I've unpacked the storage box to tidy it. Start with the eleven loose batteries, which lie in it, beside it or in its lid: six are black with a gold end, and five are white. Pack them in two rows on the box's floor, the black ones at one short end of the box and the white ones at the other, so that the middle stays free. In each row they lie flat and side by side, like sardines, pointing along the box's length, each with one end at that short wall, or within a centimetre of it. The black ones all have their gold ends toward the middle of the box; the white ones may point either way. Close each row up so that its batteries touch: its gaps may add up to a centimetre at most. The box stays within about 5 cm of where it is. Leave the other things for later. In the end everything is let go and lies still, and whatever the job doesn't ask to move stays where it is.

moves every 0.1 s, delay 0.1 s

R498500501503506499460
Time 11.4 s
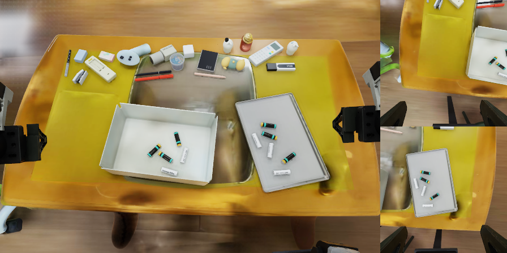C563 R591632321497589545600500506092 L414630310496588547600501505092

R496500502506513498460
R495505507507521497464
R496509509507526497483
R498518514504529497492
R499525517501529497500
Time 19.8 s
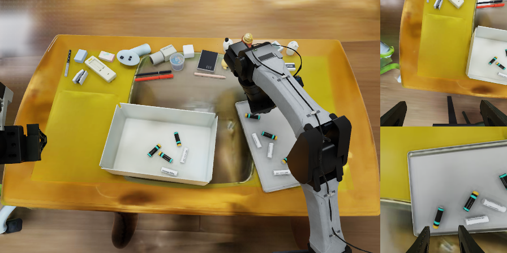C563 R559681360542590510512505401037 L414630310496588547600501505092

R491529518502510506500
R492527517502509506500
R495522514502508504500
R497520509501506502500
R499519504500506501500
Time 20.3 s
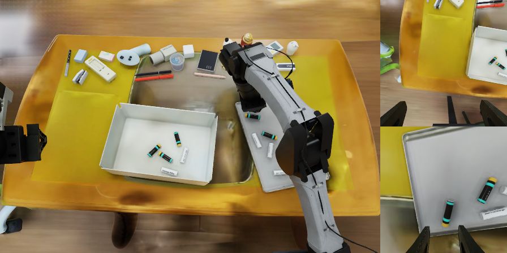C563 R555688364538592507505505400037 L414630310496588547600501505092

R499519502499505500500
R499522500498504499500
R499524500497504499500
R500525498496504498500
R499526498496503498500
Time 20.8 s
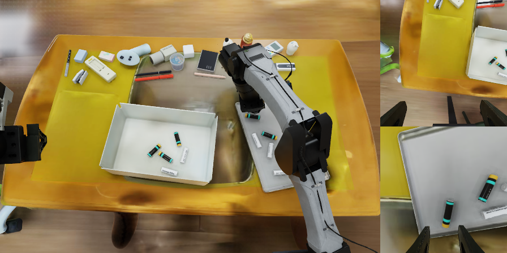C563 R555690364538592506502505400037 L414630310496588547600501505092

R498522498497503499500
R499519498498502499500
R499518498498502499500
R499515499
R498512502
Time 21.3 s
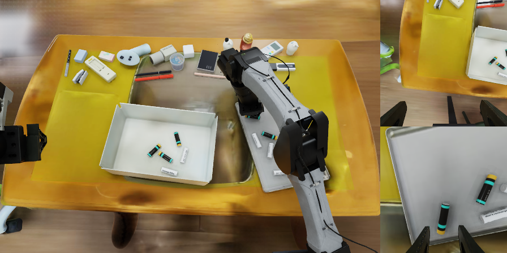C563 R555693362539592502501502400037 L414630310496588547600501505092

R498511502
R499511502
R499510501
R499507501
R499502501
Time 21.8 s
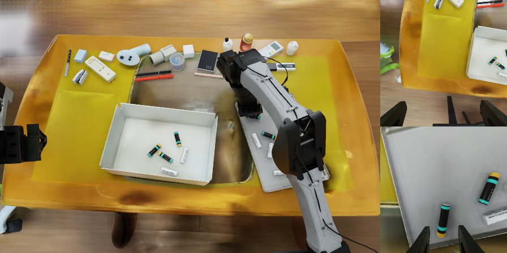C563 R555696362540592501499501400037 L414630310496588547600501505092

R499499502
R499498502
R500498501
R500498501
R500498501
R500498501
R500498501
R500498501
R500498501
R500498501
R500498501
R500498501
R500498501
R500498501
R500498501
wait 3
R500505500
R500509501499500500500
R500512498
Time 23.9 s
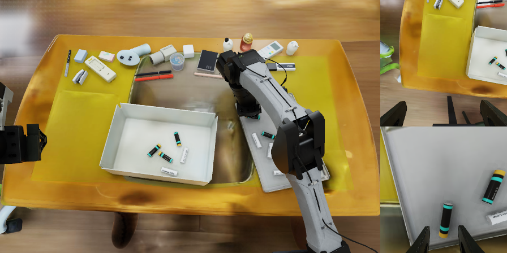C563 R554696363539592503499503400037 L414630310496588547600501505092

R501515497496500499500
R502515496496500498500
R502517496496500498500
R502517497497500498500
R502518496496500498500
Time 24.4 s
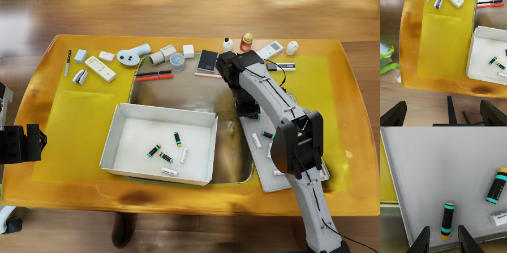C563 R554698364539592503499503400037 L414630310496588547600501505092

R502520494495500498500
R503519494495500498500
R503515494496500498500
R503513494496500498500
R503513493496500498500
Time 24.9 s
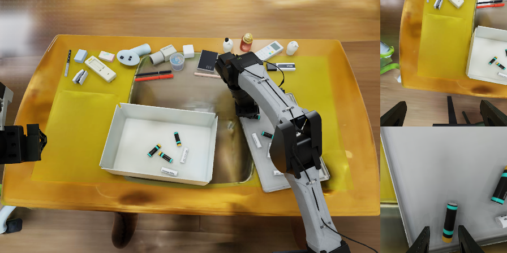C563 R554700364538592503499504400037 L414630310496588547600501505092

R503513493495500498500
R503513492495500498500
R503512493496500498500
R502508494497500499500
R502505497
